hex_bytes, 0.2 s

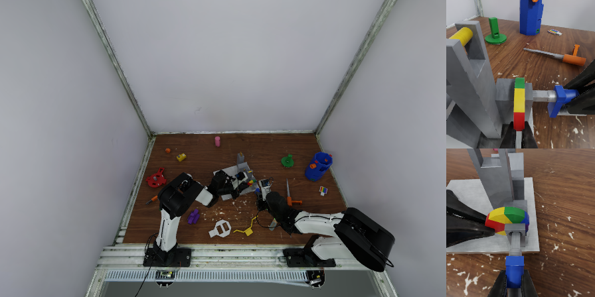R 167 845 403, -29 53 80, 95 6 31, 15. L 108 851 452, 90 32 30, 32 -1 -95, 8. Camera 910, -1 77 64, 100 2 0

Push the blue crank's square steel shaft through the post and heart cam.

81A80082C800800800FFF800800800800800800FFF
